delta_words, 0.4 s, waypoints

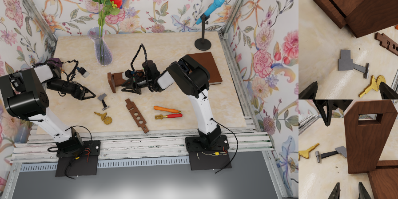R -148 775 492, -95 29 -10, -11 -1 99, 25. L -321 763 450, 69 71 13, 63 -51 -59, 93. Camera 829, -1 88 47, 100 1 0

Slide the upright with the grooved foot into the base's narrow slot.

R left 15 down 7 near 26 tipaway 16 cw 6 tipright 12 close 25 L tipaway 0 open 1
